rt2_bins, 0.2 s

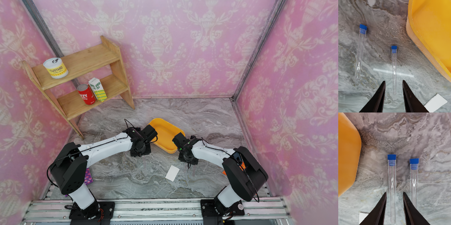R 238 -170 23, 23 -8 -97, -30 -95 1, 33. L 266 89 68, 26 5 -97, 19 -98 0, 35. Camera -115 -55 870, 64 -1 -77, -2 -100 0

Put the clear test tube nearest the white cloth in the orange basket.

0 128 128 127 128 128 128 165 128 128 128 128 128 128 164
